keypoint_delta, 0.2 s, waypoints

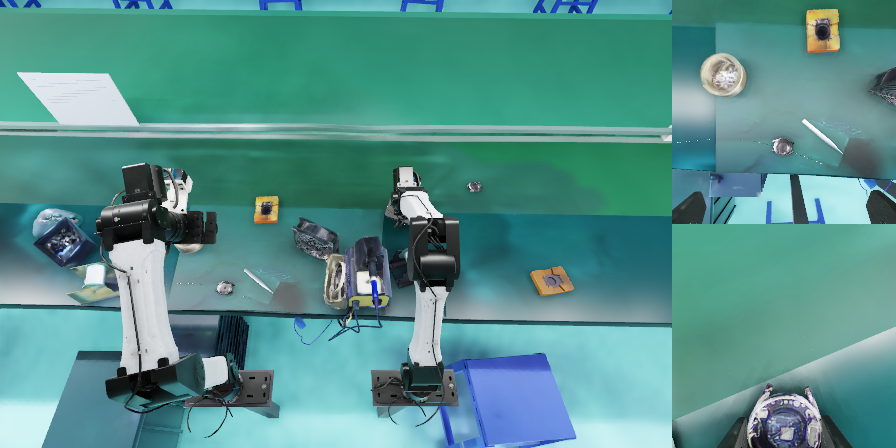R 216 960 635, 17 91 37, 91 -1 -41, 43. L -317 665 407, -2 87 48, 100 1 1, 95. Camera 976, 0 85 53, 100 0 0

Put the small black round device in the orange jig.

R501494501511501494485501506 L500500500
